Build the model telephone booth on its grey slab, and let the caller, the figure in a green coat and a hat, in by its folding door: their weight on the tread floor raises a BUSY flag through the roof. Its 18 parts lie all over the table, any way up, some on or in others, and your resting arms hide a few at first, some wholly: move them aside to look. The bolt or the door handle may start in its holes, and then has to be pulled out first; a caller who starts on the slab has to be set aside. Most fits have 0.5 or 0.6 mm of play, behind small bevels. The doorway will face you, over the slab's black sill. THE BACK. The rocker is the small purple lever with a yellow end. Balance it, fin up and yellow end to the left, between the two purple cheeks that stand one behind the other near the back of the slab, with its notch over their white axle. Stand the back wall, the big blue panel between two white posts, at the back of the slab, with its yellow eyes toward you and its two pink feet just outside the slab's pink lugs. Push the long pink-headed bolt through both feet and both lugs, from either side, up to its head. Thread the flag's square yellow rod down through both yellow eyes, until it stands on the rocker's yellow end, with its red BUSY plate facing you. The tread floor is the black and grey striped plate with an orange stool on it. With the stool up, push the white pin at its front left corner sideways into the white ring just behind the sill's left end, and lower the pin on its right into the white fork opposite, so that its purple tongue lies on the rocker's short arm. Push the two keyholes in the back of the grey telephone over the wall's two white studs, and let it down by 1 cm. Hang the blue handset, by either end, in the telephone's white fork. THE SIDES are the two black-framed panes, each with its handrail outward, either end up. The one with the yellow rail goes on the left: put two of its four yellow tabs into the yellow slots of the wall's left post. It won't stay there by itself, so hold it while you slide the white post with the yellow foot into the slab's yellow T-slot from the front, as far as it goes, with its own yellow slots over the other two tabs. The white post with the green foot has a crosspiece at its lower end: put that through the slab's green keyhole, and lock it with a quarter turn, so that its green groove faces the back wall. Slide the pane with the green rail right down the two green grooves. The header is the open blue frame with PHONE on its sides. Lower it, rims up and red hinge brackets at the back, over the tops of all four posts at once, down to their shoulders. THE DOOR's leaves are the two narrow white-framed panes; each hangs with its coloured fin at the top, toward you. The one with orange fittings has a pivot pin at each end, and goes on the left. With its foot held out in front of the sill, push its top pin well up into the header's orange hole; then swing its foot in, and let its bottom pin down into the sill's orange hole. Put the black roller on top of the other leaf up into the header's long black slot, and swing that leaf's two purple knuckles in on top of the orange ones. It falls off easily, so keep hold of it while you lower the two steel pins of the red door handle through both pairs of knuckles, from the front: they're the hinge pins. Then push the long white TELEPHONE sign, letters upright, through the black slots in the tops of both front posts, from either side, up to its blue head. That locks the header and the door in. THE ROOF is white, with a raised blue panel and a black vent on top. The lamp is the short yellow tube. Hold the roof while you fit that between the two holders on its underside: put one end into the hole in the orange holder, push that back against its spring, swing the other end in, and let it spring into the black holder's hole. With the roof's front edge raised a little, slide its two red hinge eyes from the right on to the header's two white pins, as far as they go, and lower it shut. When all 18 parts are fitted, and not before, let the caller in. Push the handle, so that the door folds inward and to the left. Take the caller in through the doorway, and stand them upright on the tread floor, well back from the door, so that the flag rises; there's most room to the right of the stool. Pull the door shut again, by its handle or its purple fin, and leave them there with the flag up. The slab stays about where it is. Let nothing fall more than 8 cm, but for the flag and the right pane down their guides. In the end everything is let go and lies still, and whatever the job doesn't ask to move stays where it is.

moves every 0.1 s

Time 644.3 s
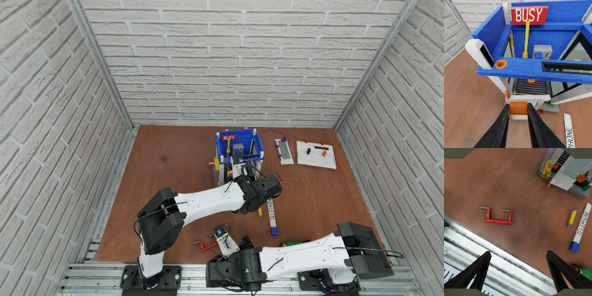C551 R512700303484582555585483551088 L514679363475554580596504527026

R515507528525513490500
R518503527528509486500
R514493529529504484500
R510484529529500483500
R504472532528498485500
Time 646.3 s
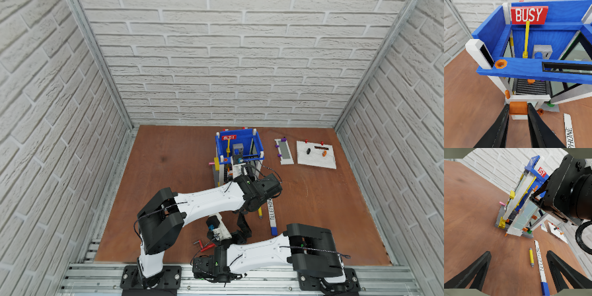C551 R512691328505523597584446509088 L514679363475554580596504527026

R502502498508497490500
R501502498507497490500
R502501498507498490500
R502498499506498492500
R502496500506498492500
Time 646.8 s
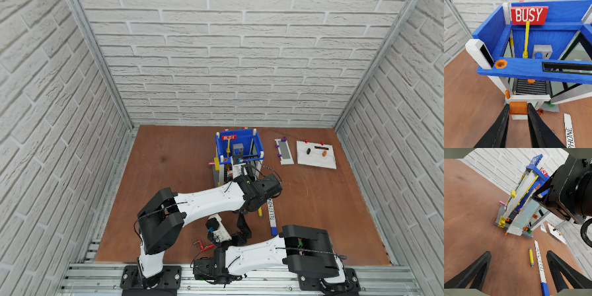C551 R512693328505522598582444508088 L514679363475554580596504527026

R502494500506498493500
R502494500506498493500
R502496499505498493500
R502498499503499494500
R502499500502499496500
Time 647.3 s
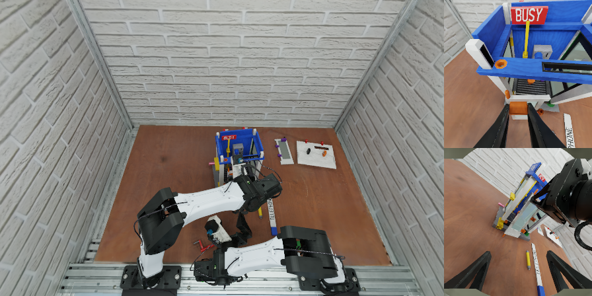C551 R512692328504517598580440507088 L514679363475554580596504527026

hold
hold
hold
hold
hold
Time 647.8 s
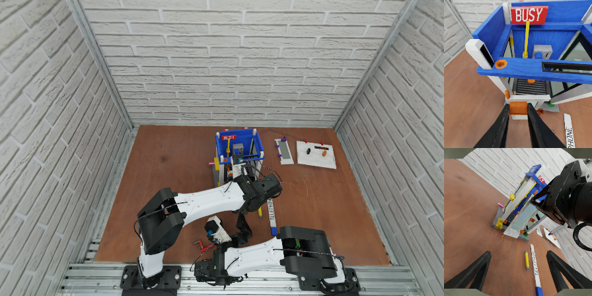C551 R512692328504516599578438507088 L514679363475554580596504527026

hold
hold
hold
hold
hold
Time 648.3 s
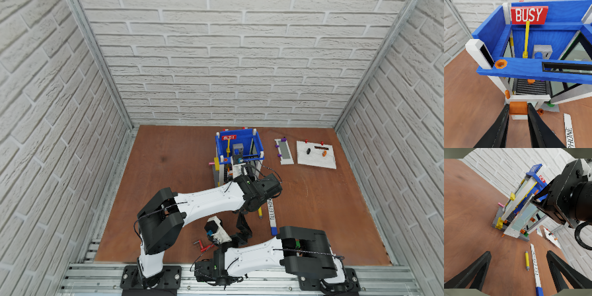C551 R512692328504516599578438507088 L514679363475554580596504527026

L500500503501499499490
L499499506
R500498500 L499499507502498499490
L499499509502498499490
L500499510503499499490
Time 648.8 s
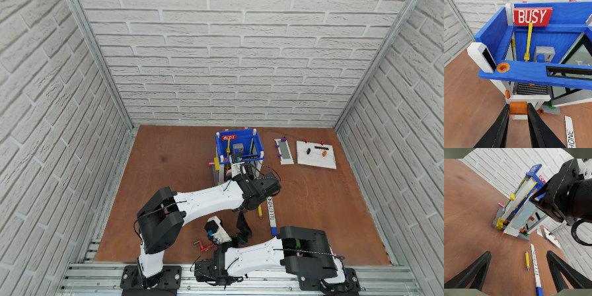C551 R512692328504516599578438507088 L513679364474554580596503529026

L501499509
L501499509
L500500509
L500500510
L499501511
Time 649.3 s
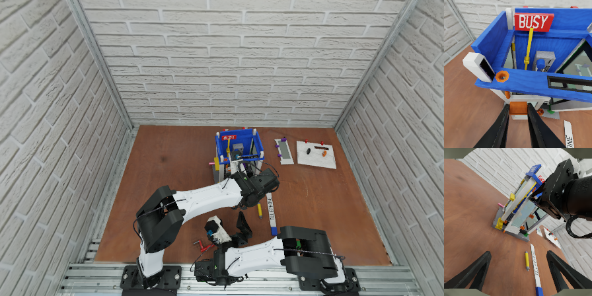C551 R512692328504516599578438507088 L513679367474553581596502530026

L500500509
L500500508502500501490
L500499506503500501490
L499498505504500501490
L498496504505500502490
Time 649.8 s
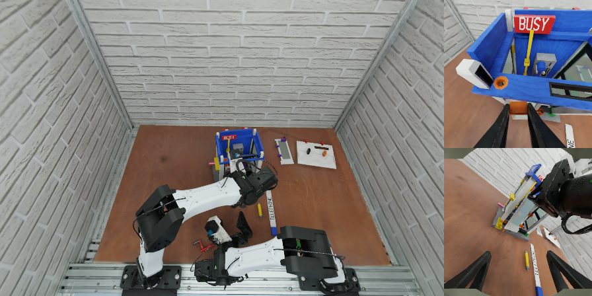C551 R513692328504516599578438507088 L512679368474552581596502529026

L497493504506500502490
L497490504506500501490
L499490504505500500490
L500492504505499500490
L500494504504499500490
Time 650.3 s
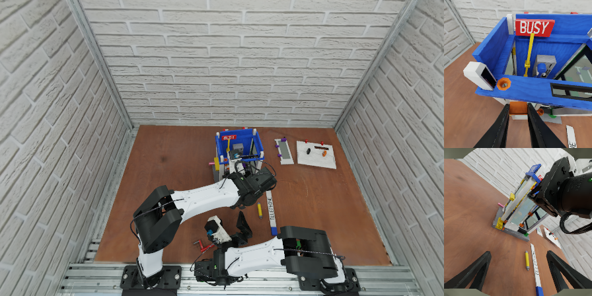C551 R512692328504516599579439507088 L511678369474550583596502529026

L500495504503499501490
L500495503503499501490
L500496503
L500497502
L501498502
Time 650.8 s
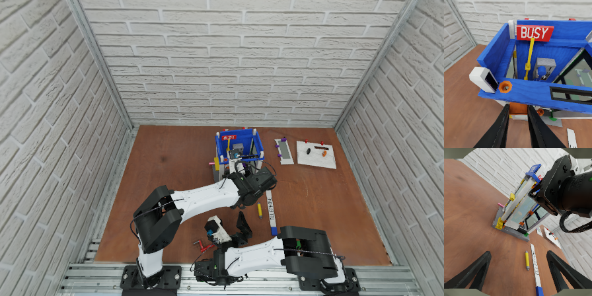C551 R512692328504516599579439507088 L511677369473548584596502530026

hold
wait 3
L501499501
L501498501499501499490
L501498501
hold
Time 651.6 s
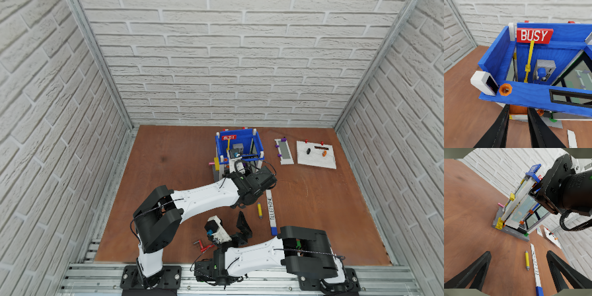C551 R512692328504516599579439507088 L511677370473547584595502530026

L502498499
L502498499
L502498499
L501499498
L501498498
L501498498
L501498498
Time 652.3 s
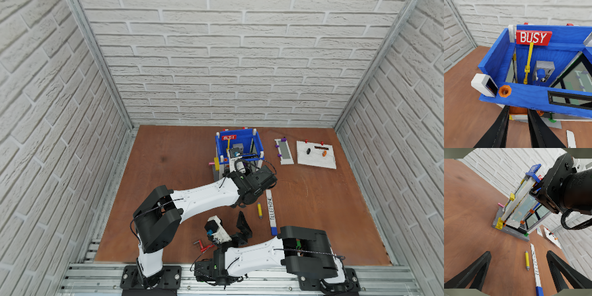C551 R512692328504516599579439507088 L511676370473547584596502530026

L501498498
L501498498500501500490
L501498499
L502498498
L503497498
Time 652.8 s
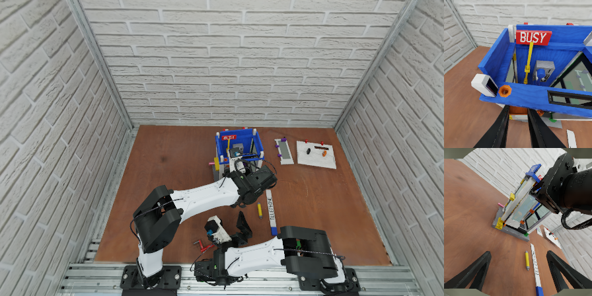C551 R512692328504516599579439507088 L511676370473547584596502529026

L502497498502501499490
L501497499
L501496500503500500490
L500497500504500500490
L500497500505500500490
L500497500505500501490
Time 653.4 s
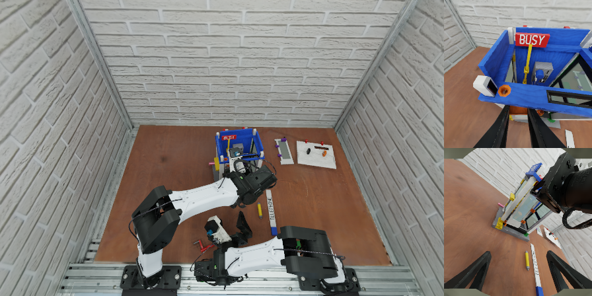C551 R512692328504516599579439507088 L511675370474546585596501529026

L499497500505500501490
L499497500504499501490
L499498500503499501490
L499498500
hold
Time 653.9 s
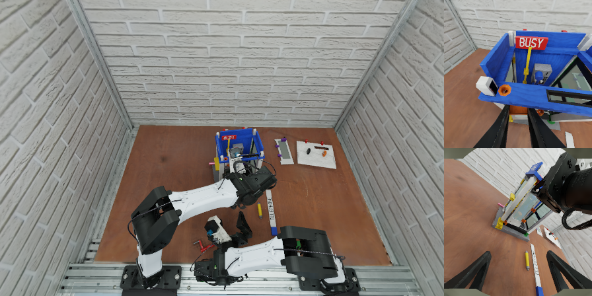C551 R512692328504516599579439507088 L511674370474544586596500529026

hold
hold
hold
L499502500
L500502500
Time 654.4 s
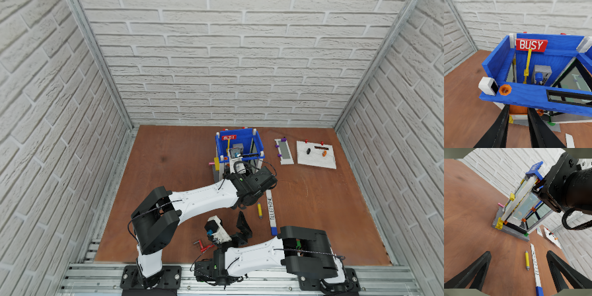C551 R512692328504516599579439507088 L511674370473542587596501529026

L500502500
L500502500
L500502500
L500502500
L500502500
L500502500
L500502500
L500502500
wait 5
L500504500
L501506500
L501508500499500500490
L501510500498500500490
L500512500496500499490
L500514500495500500490
L500513499494501500490
L501512499494501500490
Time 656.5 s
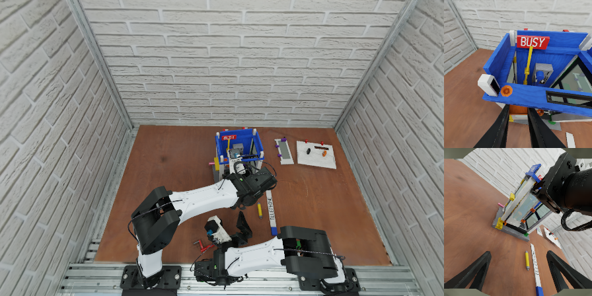C551 R512692328504516599579439507088 L511675370473544586596501529026

L502511499495501500490
L502510500496501500490
L502508500496500500490
L502508500496500500490
L502506501
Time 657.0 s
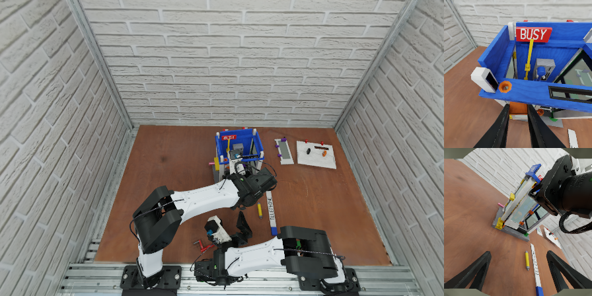C551 R512692328504516599579439507088 L511677369473547584596503529026

L502502501
L501498502
L501497502
L500498501
hold
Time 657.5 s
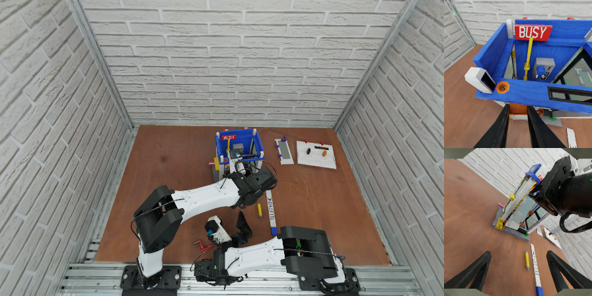C551 R512692328504516599579439507088 L512677369474548584596502529026

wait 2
L500499499501501500490
L501498499
L501497499
L501497499
L501496499
L500496499
L500496499
L500495499
L500495499
L500495499
L500496499
L500496499
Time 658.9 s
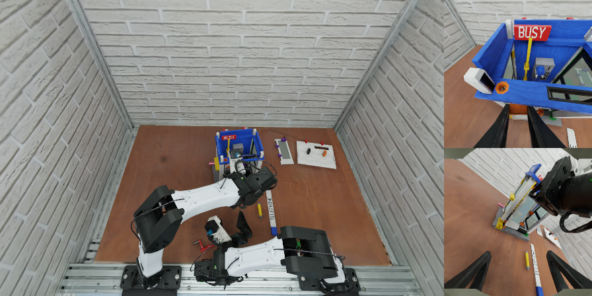C551 R512692328504516599579439507088 L512677369474548584596503528026

L500496499
L500496499
L499496499
L499496500
L499498500
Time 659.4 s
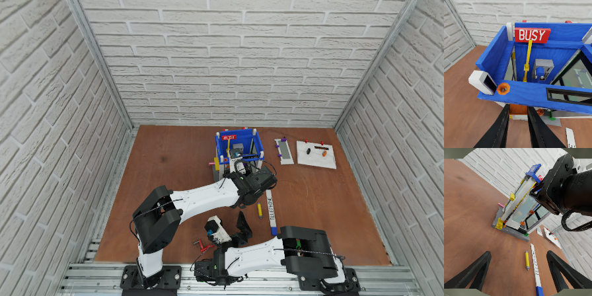C551 R512692328504516599579439507088 L512676369474548584596502528026

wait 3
L499500500
L499500500501499501490
hold
L498499500
L498499501
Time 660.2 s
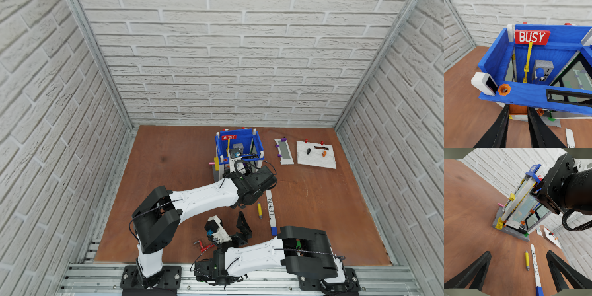C551 R512692328504516599579439507088 L511676370474547584596501529026

hold
hold
L500499500
hold
hold
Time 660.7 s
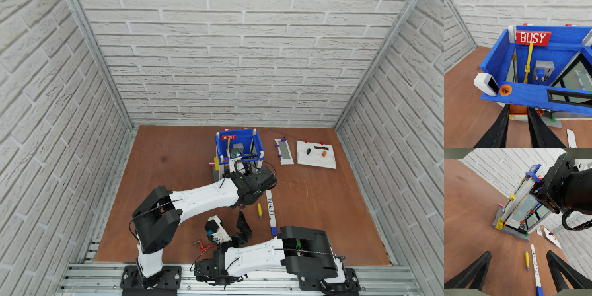C551 R512692328504516599579439507088 L511676369473547584596502529026

hold
L501498501501500500490
L501498501
L502497501502500499490
L502497500503501499490
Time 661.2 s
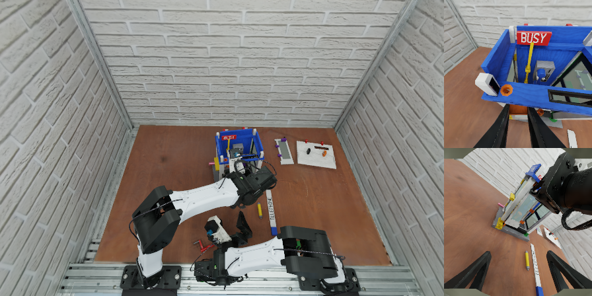C551 R512692328504516599579439507088 L511676369473547584596503529026

L503496500504501500490
L502496500505501500490
L501497500505501501490
L501498500504501501490
L501498499
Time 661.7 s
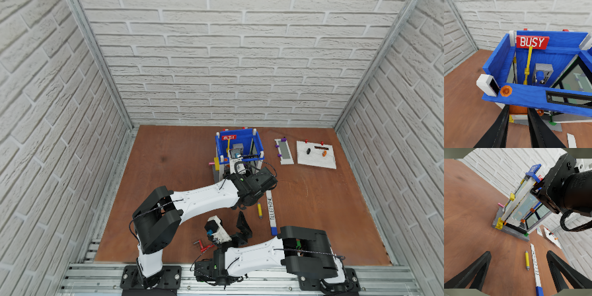C551 R512692328504516599579439507088 L511675370473543586596502530026

L501498499
L501499499
L501499499
L501499499
L501499499
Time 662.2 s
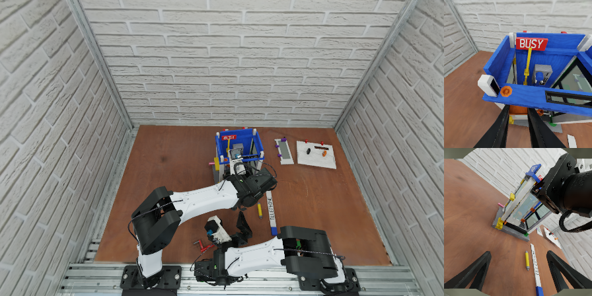C551 R512692328504516599579439507088 L511674370473541587596501529026

hold
hold
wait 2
L501500499
L500499499
L500498500
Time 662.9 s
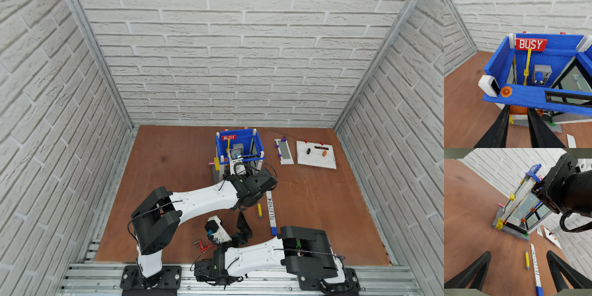C551 R512692328504516599579439507088 L511674370473541587596501529026

L500498500
L500497500501500500490
L500497500
L500497500
L500497500
L500496500502499500490
L500496500
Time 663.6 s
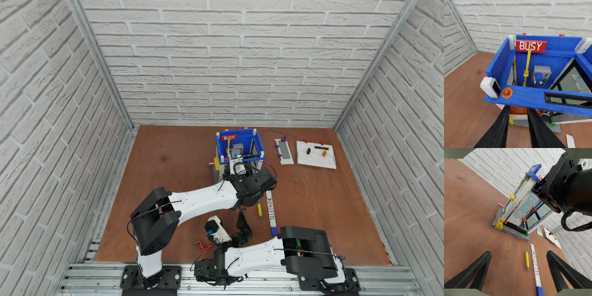C551 R512692328504516599579439507088 L511674370474541587596501529026

L500496501
L500497501503500501490
L500497501
L500497501
L500497501503499501490
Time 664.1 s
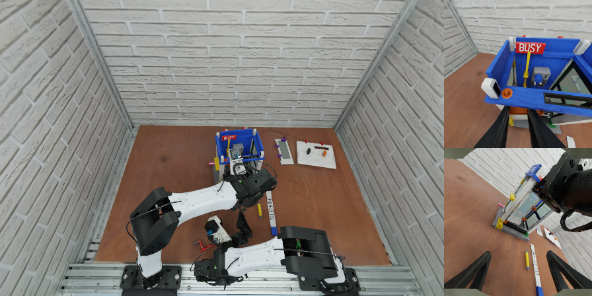C551 R512692328504516599579439507088 L511673370473539588596501529026

L500498501
hold
hold
L500501500502500500490
hold
